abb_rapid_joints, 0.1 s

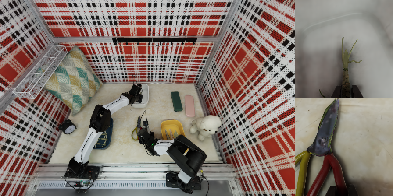R joints 52 97 33 17 22 29, 276 -50 14, 67 27 -69, 28 -96 -10, 13. L joints -28 149 126 -25 -10 -9, 593 29 27, 65 -14 -75, -23 -97 -2, 11. Camera -72 -103 892, 61 5 -79, 8 -100 0
T_ROB_R: MoveAbsJ [52.2,97.4,32.6,17.0,21.7,28.8], vmax, fine, tool0;
T_ROB_R: g_MoveTo 13.2;
T_ROB_L: MoveAbsJ [-27.8,149.3,125.5,-25.2,-10.3,-9.5], vmax, fine, tool0;
T_ROB_L: g_MoveTo 10.8;

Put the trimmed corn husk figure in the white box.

T_ROB_R: g_MoveTo 0.0;
T_ROB_L: MoveAbsJ [-28.9,154.1,131.6,-23.3,-14.0,-14.1], vmax, fine, tool0;
T_ROB_L: g_MoveTo 9.3;
